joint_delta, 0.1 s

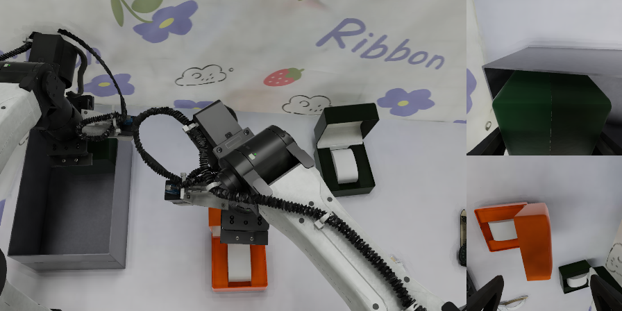R joints 39 81 77 -75 6 -52, 222 -73 187, 20 4 -98, 98 0 20, 89. L joints -1 98 81 -62 -1 83, 352 225 128, 17 2 -98, -98 -10 -17, 78. Camera -12 -66 826, 44 2 -90, 4 -100 0

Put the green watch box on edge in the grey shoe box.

R521510492503511490500 L493527467535489494478
